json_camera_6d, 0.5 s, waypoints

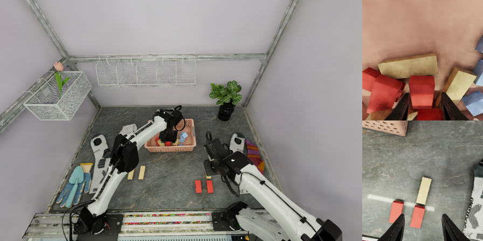R 146 222 677, -6 33 94, 98 -18 13, 51. L -75 129 875, -3 57 82, 99 12 -4, 43. Camera 790, 0 -64 -77
{"right": {"position": [0.146, 0.222, 0.677], "rotation": [-0.210, -0.928, 0.307, 0.976, -0.178, 0.127], "gripper": 0.051}, "left": {"position": [-0.075, 0.129, 0.875], "rotation": [0.126, -0.816, 0.564, 0.992, 0.122, -0.044], "gripper": 0.043}}

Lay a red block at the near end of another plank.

{"right": {"position": [0.143, 0.216, 0.673], "rotation": [-0.203, -0.938, 0.280, 0.975, -0.168, 0.143], "gripper": 0.050}, "left": {"position": [-0.076, 0.134, 0.880], "rotation": [0.131, -0.809, 0.574, 0.990, 0.133, -0.039], "gripper": 0.000}}
